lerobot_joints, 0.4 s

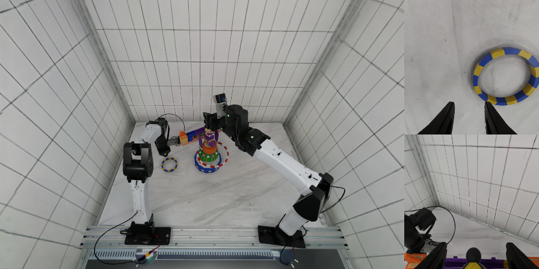R joints 49 96 100 -16 15 5, 412 19 409, 86 46 -21, 46 -88 -3, 64. L joints -3 125 102 -66 0 62, 425 284 66, 2 0 -100, -90 -43 -2, 31. Camera -129 61 893, 65 0 -76, 0 -100 0
{"right_j1.pos": 48.8, "right_j2.pos": 96.3, "right_j3.pos": 99.5, "right_j4.pos": -15.7, "right_j5.pos": 14.6, "right_j6.pos": 4.7, "right_grip.pos": 69, "left_j1.pos": -2.6, "left_j2.pos": 124.7, "left_j3.pos": 102.1, "left_j4.pos": -66.0, "left_j5.pos": 0.2, "left_j6.pos": 61.8, "left_grip.pos": 34}

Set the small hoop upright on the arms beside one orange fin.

{"right_j1.pos": 48.9, "right_j2.pos": 97.5, "right_j3.pos": 98.9, "right_j4.pos": -16.6, "right_j5.pos": 14.7, "right_j6.pos": 4.7, "right_grip.pos": 70, "left_j1.pos": -3.1, "left_j2.pos": 125.8, "left_j3.pos": 101.4, "left_j4.pos": -65.7, "left_j5.pos": -0.3, "left_j6.pos": 61.0, "left_grip.pos": 33}
